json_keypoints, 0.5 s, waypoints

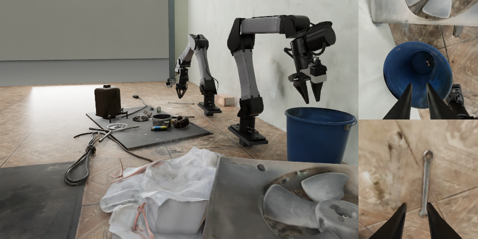R 90 -611 44, 13 -2 -99, -44 -90 -4, 42. L -93 500 235, -13 33 -94, 94 -26 -22, 29. Camera 506 1255 410, -20 -94 -27, -98 21 0
{"right": {"points": [74.2, -609.0, 163.0, 104.0, -583.2, 45.5, 76.4, -638.8, 42.7]}, "left": {"points": [-77.4, 460.1, 347.6, -70.1, 493.0, 229.8, -116.4, 506.0, 240.9]}}

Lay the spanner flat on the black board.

{"right": {"points": [73.3, -616.9, 149.1, 105.8, -597.9, 31.0, 78.0, -653.3, 30.7]}, "left": {"points": [-77.4, 460.0, 347.6, -69.6, 492.7, 229.7, -116.8, 505.9, 241.0]}}
